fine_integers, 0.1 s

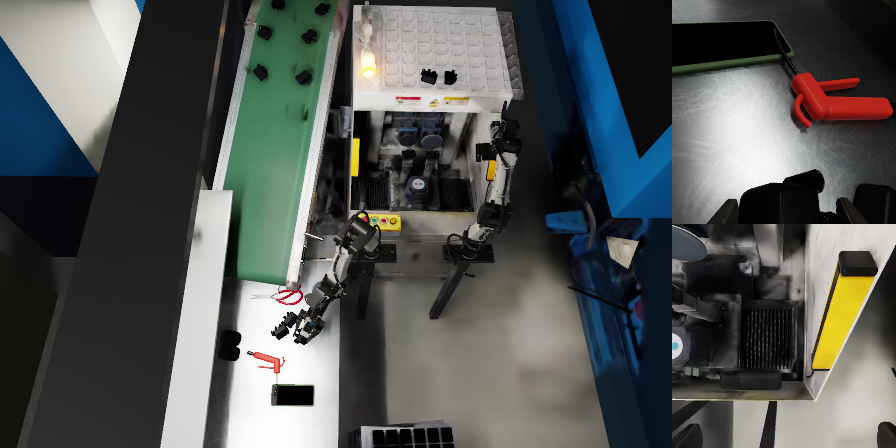R 279 -247 321, 48 -1 -88, 1 -100 2, 94. L -365 474 58, -73 48 -49, 42 87 24, 52. Camera -903 368 1954, 47 -1 -88, 0 -100 1
27894,-24720,32118,30305,213,7692,9391,-36478,47371,5833,-3282,-20980,-5238,5223

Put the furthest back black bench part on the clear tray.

27890,-24713,32128,30305,214,7698,9400,-34146,47347,9340,-3883,-21852,-5365,3936
